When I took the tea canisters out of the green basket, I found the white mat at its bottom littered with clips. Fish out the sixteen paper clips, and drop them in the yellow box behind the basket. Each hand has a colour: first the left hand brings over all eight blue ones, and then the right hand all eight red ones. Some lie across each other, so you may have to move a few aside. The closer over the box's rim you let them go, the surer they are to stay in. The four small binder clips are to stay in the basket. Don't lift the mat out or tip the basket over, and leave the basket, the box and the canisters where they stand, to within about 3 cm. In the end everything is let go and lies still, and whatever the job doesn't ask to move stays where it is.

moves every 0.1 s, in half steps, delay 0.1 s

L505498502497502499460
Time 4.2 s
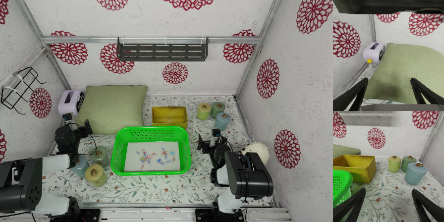C549 R553688374492518598600499508093 L385677385477521595597496524094

L512496504493506498460
L529486508485512493460
L545470511479518491463
L566450499473526485472
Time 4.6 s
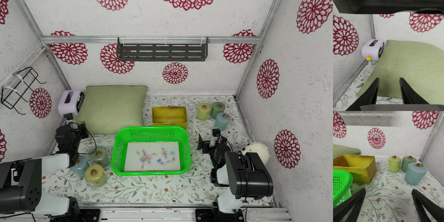C549 R553688374492518598600499508093 L387677386480528594598496521028

L578452481463530482490
L589466454451532478500
L600478435442532477500
L623508430432532478500
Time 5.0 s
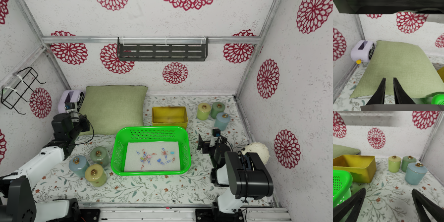C549 R553688374492518598600499508093 L399664385497541591599491507019

L641528432427532482500
L651546431425530488500
L646554428423524495500
L633552416427520504500
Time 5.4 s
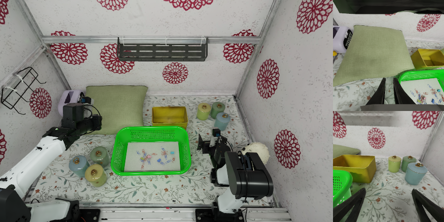C549 R553688374492518598600499508093 L425664378518566573598483490019

L621540408431516511500
L606530396437512519500
L598526391441512526500
L594540399447508530500
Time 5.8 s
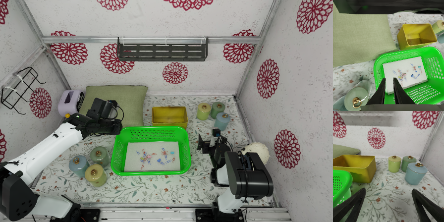C549 R553688374492518598600499508093 L449667365524585547597484480019

L592554410452506531500
L590570421459502532500
L589574430465500532500
L573564439476496528500
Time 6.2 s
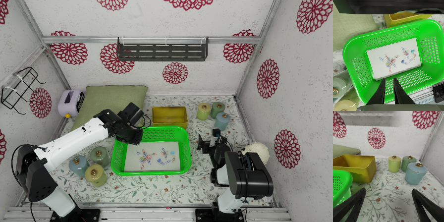C549 R553688374492518598600499508093 L472678351515596524596492473019

L557550447484496525500
L527532464491494521500
L513518478496492517500
L496510489499492513500
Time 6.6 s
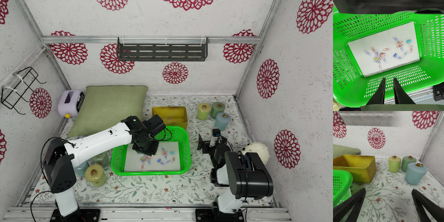C549 R553688374492518598600499508093 L481684345509598519596496472019

L487504494498494511500
L483502500500494511500
L483502500500496511500
L487502499500496511500
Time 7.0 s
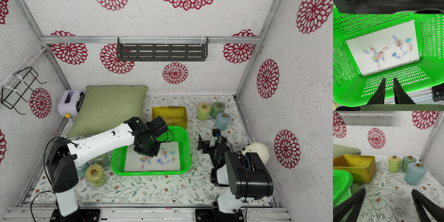C549 R553688374492518598600499508093 L481684344508598518596497473019

L485502499500496511500
L487502500499496509500
L489504500500498506500
L494502500
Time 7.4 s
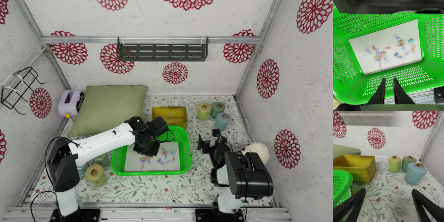C549 R553688374492518598600499508093 L479684345504598518597501475018

hold
hold
hold
hold
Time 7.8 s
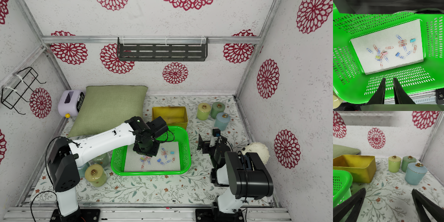C549 R553688374492518598600499508093 L478684345503598519597501475018

L496510508500490500500
L490518514502480499500
L470544535504448499500
L453570552508422499500
L435586565512402498500
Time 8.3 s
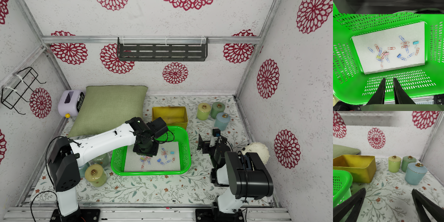C549 R553688374492518598600499508093 L475689347499598520600502492018

L430590571516392496500
L437588564521396492500
L444588562524400491500
L464572546521428492500
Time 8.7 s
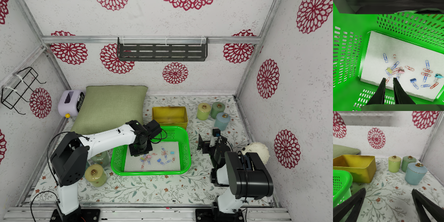C549 R553688374492518598600499508093 L464703355487597522591502542018

L485554535517454494500
L498528524512476493500
L501512515509488495500
L496506508504492499500
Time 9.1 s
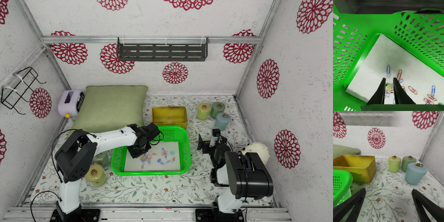C549 R553688374492518598600499508093 L463709359486596525582497558018

L493506503
L490506502
L490506502
L492506501
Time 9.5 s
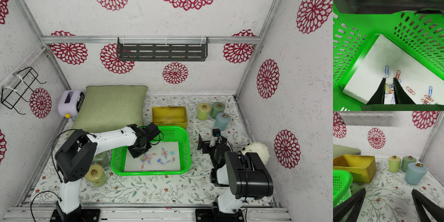C549 R553688374492518598600499508093 L463709360486595526581496559018

L492506501
L496506500
L497504499
hold
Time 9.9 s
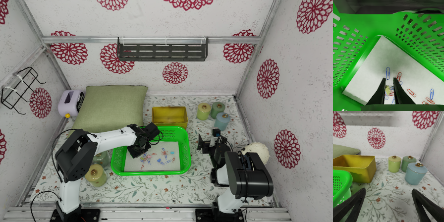C549 R553688374492518598600499508093 L462710360485595526580497560018

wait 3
L501514497499500503500
L502528495496500506500
L499538492492500507500
L498540490490500508500
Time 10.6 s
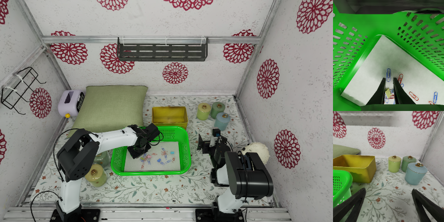C549 R553688374492518598600499508093 L461713359482595524580500560018

L496538491492500507500
L495550487488500509500
L495550487490500508500
L494550485490500508500
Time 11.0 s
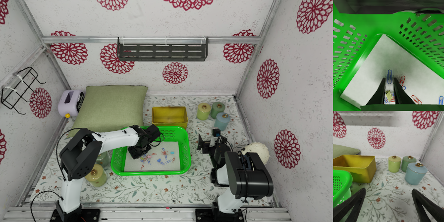C549 R553688374492518598600499508093 L461713359481595524580501560018

L492552484488500507482
L492554484488500507482
L491554482486500507494
L491554482485500506495
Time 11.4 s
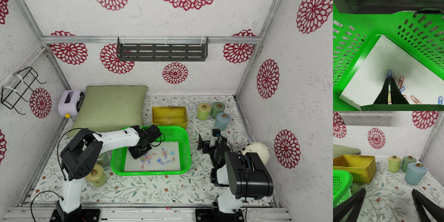C549 R553688374492518598600499508093 L462713360480595525580501560006

L491554482485500506495
L490554480485500506495
L491554482487500505495
L491554482487500505495
L491554482485500506495
L490554480485500506495
L498520488493500498495
L507486495501500491495
L507464497501500491495
L508442499501500491495
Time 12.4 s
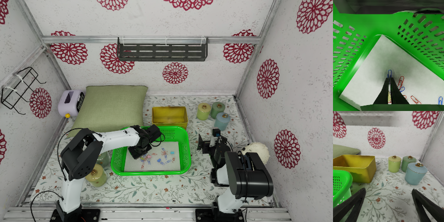C549 R553688374492518598600499508093 L462713360480595525580501560006

L516398509499500492495
L525356521501502491495
L542336544504508482495
L543346552503514480495
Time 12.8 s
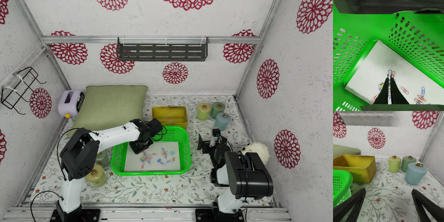C549 R553688374492518598600499508093 L467698366484594529580495560006

L548380565505524473495
L557412579508534469495
L566444591512542470495
L578452601518548468495
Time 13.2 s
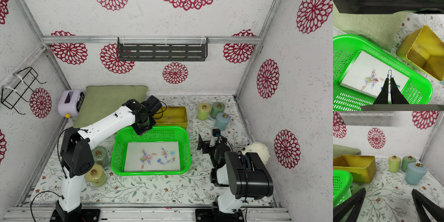C549 R553688374492518598600499508093 L473680380501593537583479552006

L592466615529550464495
L605474625537552463495
L602498620541548466495
L600514612542544469495
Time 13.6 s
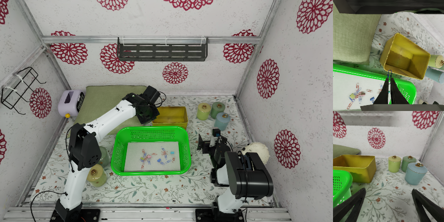C549 R553688374492518598600499508093 L483681398520587545587463532006

L580510583535536474495
L565500561530528478495
L548484538523520481514
L539476524518516485514
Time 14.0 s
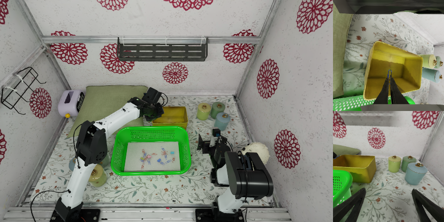C549 R553688374492518598600499508093 L490687407532580552587454518007

L529474515513512489511
L525476510509510490500
L522480507507510491500
L522480507507510491500
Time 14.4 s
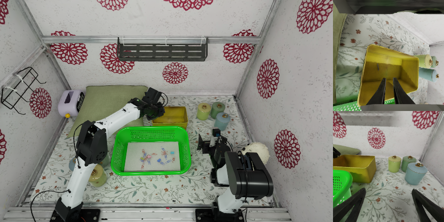C549 R553688374492518598600499508093 L491686408534578553586452515018

L517482506505508492500
L512486504504506494500
L508490504
L503494503
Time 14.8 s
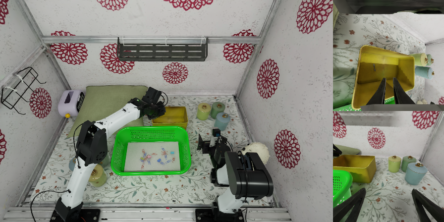C549 R553688374492518598600499508093 L494685409539575553585448511018

L501496502
L499496503
L498496501
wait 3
L496484491498498501500
L495472481494498502500
L486448439483498506500
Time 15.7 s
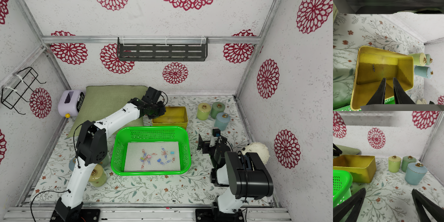C549 R553688374492518598600499508093 L494684409539575553585448511018

L477430400470496511500
L469446356457496516500
L466456325449494519500
L468494311447494524500
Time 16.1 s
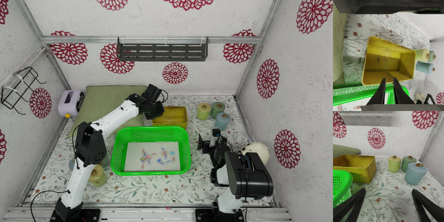C549 R553688374492518598600499508093 L491679396533585542588456520018

L465540310444492527500
L452574315444488534500
L444584322446486537500
L439572331454486536500
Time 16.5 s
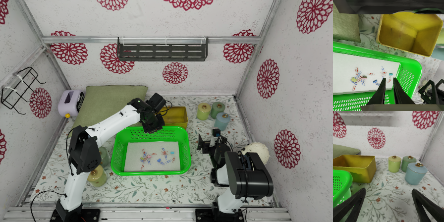C549 R553688374492518598600499508093 L487688370519596519592476530018

L438558340461486534500
L446568367475486524500
L456586393485488516500
L473574433493490509500
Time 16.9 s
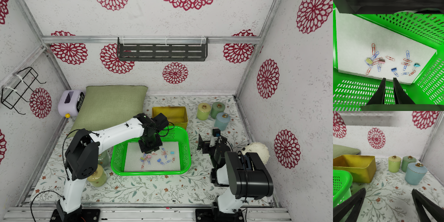C549 R553688374492518598600499508093 L478705347502600501593498536018

L493550469501492502500
L506512493505494496500
L500502494
L491500486
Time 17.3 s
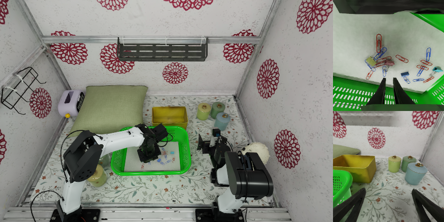C549 R553688374492518598600499508093 L480709347505600504592494538018

L487500481498498505500
L483498478496498506500
L483498477496498508500
L484496480496498506500
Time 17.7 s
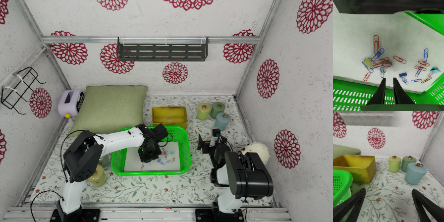C549 R553688374492518598600499508093 L480710347505600503592494538018

L488492485
L490490491
L492490496
L495496498
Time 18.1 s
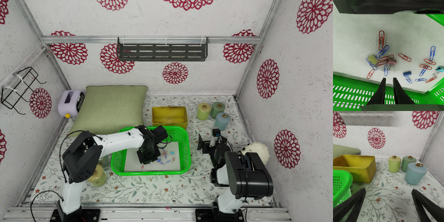C549 R553688374492518598600499508093 L479709345503600502592496539018

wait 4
L499516496498500505500
L497532493495500508500
L495544491492500512500
L490554491490500514500
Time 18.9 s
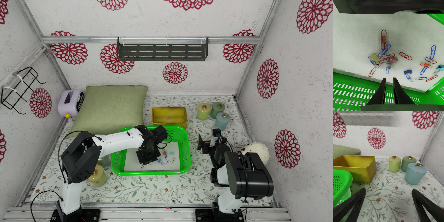C549 R553688374492518598600499508093 L478709344503600502592497539018

L488560492489500515500
L488556492490500514500
L492544495493500511500
L492538495493500509500
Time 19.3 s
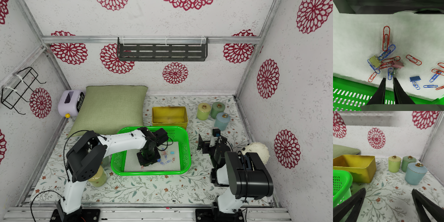C549 R553688374492518598600499508093 L477713343499600499592502539018

L492538495493500509482
L492540495493500509482
L491540493493500509494
L491540493493500509495
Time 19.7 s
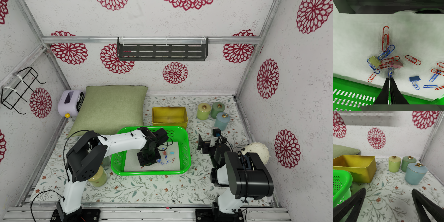C549 R553688374492518598600499508093 L477713343499600499592502539006

L491540493493500509495
L491540493493500509495
L491540493493500509495
L491540493493500509495
L491540493493500509495
L491540493493500509495
L497512499499500503495
L503484503503500497495
L501480497
L499474492
L500446494
L504418499
L509382507
L513358517504500494495
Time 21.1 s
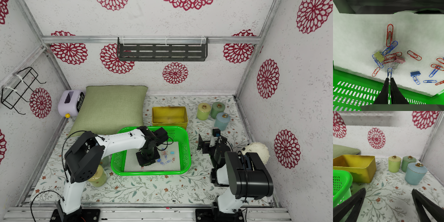C549 R553688374492518598600499508093 L478707343498600499592502539006

L504374511
L492404501
L482446492
L484470491
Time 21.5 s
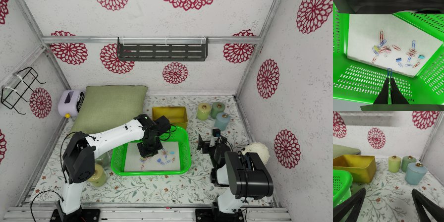C549 R553688374492518598600499508093 L480692344500600500592500539006

L490476497
L497478503
L500476506505500496495
L503478507504500494495
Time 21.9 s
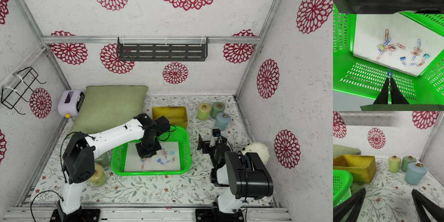C549 R553688374492518598600499508093 L478692343498600498592503539006

L503478507504500494495
L503480507504500494495
L502488506
L499496503
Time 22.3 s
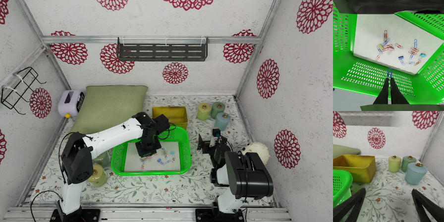C549 R553688374492518598600499508093 L479689344500600500592500539006

hold
L500504500
L500504500
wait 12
L505500509502500499495
L510498520505502496495
L522490554512502487495
L535482583518504480495
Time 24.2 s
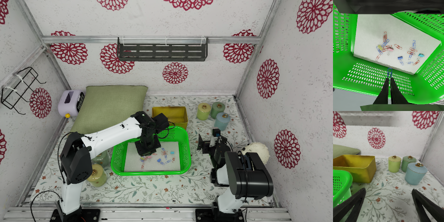C549 R553688374492518598600499508093 L479688346502600501592498538006

L548470617526506473495
L552470634532510471495
L548470640535512474495
L544466641538512475495
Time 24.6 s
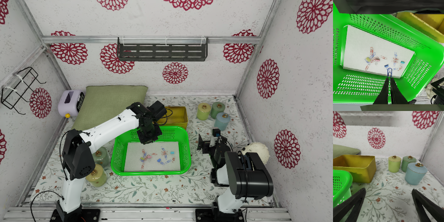C549 R553688374492518598600499508093 L483682364516598516591480536006

L540462647542512476495
L537460651544512475495
L538480654547512478495
L546498658550510479495
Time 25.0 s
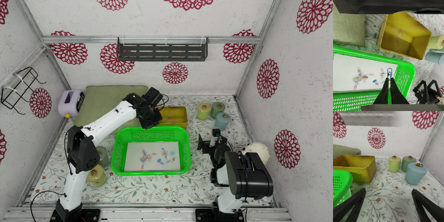C549 R553688374492518598600499508093 L487676388529589536588461526006

L549528642547510482495
L550544629545510483495
L542538600537508486495
L532530575530504489495
